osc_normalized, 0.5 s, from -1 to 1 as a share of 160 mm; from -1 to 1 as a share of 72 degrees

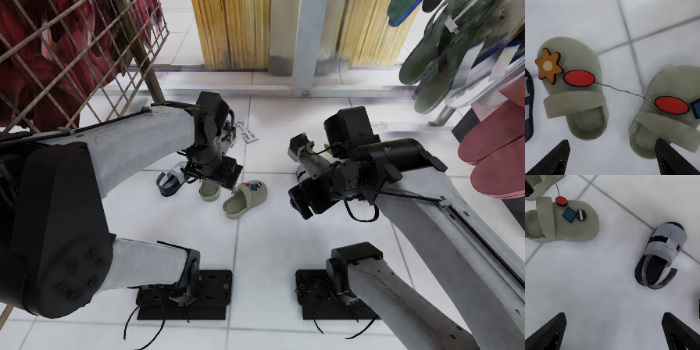R 171 -103 124, 39 26 -88, 57 -82 1, 87. L 241 116 82, 23 -2 -97, -34 -94 -6, 79. Camera -113 -1 561, 61 1 -79, 0 -100 -1

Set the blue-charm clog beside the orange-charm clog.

[0.000, 0.000, 0.000, 0.000, 0.000, 0.000, -0.85, -0.085, -0.245, 0.035, 0.032, 0.127, -0.294, -0.69]
